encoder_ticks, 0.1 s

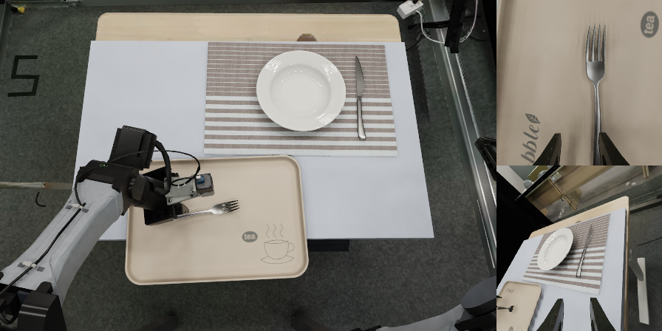R joints -53 119 100 -63 -67 -43, 374 -472 191, 77 51 -38, 24 -79 -57, 26. L joints -12 99 61 -44 24 66, 299 98 49, 3 -42 -91, -99 -17 4, 37. Camera 138 -23 832, 29 -2 -96, -1 -100 2
1443,3397,3184,1333,1281,1558,26,1911,3172,2738,1544,2319,2803,37

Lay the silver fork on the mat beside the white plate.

1443,3390,3177,1338,1281,1556,26,1907,3127,2700,1562,2319,2786,36
